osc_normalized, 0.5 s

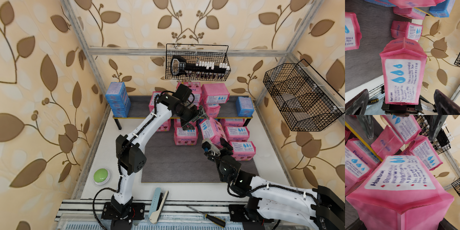R 274 -140 213, 99 6 -10, 12 -66 74, 68. L 344 -63 268, 2 -73 -68, 14 -67 73, 92. Camera -123 69 882, 64 1 -77, 1 -100 0

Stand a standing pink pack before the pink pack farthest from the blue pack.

[0.000, 0.000, 0.000, 0.000, 0.000, 0.000, 0.46, 0.002, -0.063, -0.053, -0.012, -0.003, -0.009, -1.00]
